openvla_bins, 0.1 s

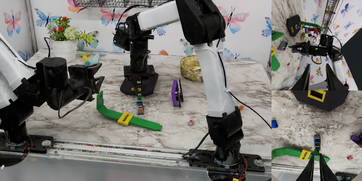R 12 6 1111, 1 88 48, 100 -4 5, 13. L -110 -54 964, 53 -41 75, -14 -91 -40, 35. Camera 617, 0 -88 -48

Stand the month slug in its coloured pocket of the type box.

128 128 128 128 127 128 0 128 128 128 128 128 128 99
